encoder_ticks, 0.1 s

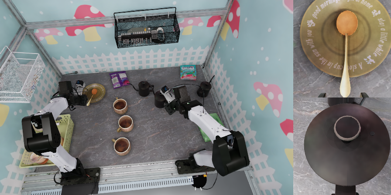R joints 15 73 48 -25 -9 -16, 324 -191 141, 55 32 -77, 55 -84 5, 17. L joints 6 101 66 -21 10 17, 440 321 93, 56 -12 -82, -24 -97 -1, 35. Camera -137 -48 933, 55 -3 -84, -8 -100 -2
2214,2884,2593,1759,1940,1865,17,2113,3199,2797,1811,2167,2239,35

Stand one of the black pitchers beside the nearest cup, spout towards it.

2215,2810,2538,1682,1804,1713,0,2113,3199,2797,1811,2167,2239,36
